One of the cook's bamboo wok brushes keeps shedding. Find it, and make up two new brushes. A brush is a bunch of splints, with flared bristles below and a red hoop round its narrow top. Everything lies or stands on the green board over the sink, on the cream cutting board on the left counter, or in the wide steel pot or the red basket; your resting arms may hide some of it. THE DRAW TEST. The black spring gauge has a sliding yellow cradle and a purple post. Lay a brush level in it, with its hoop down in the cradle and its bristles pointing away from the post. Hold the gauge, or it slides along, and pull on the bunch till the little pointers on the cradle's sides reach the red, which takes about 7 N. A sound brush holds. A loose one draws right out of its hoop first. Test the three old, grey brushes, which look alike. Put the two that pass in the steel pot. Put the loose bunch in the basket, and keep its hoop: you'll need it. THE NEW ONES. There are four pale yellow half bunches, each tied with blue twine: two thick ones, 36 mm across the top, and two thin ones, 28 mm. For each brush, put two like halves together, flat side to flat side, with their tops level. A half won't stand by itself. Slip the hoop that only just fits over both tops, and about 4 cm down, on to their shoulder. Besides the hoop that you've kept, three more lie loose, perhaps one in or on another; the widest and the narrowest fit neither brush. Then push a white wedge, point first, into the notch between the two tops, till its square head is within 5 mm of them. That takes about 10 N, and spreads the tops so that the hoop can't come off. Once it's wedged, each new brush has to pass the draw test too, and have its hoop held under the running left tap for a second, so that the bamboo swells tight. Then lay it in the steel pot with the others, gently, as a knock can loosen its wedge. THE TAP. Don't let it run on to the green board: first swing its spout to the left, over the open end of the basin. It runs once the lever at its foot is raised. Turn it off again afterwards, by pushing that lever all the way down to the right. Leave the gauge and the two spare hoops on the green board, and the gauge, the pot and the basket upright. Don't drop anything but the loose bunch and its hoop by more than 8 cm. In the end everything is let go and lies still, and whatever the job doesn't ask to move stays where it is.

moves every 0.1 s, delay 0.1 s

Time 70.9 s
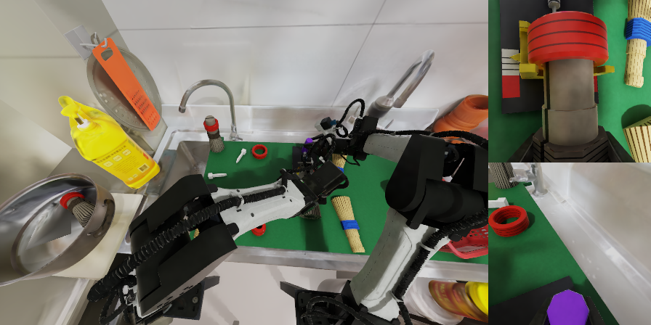C556 R561626359424541550555501583026 L554630307541580543591464480052

L496498486
L498497491
L500495496
L501493499501499497490
L502492498502499497490
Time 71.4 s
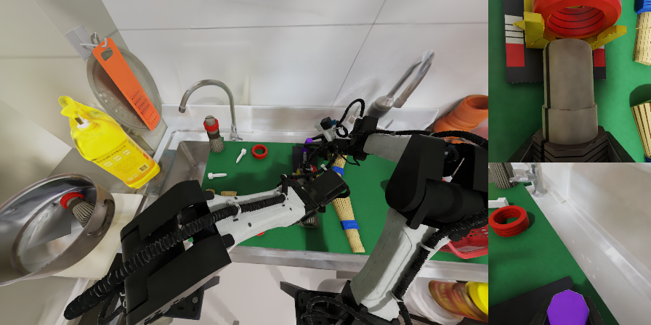C556 R561626359424541550555501583026 L552632301539583540592467480052

L503491497503499497490
L505489498503499496490
L506488502504499496490
L506487507504498495490
L507486510504498495490
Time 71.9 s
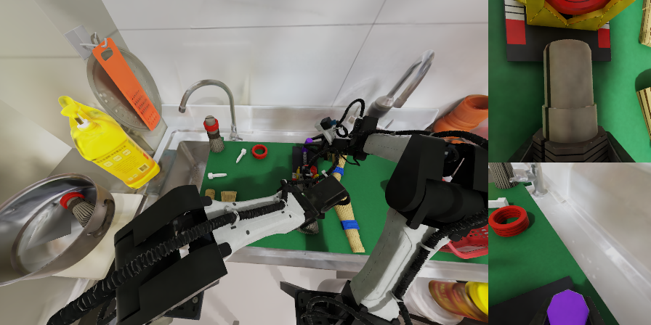C556 R561626359424541550555501583026 L550633297538585538593468479052

L507487510504498495490
L507486510504498495490
L507487510504498495490
L507487510504498495490
L507487509504498495490
L507487509504498495490
L507487509504498495490
L507488508504498495490
L507489507503499495490
L507491505502499496490
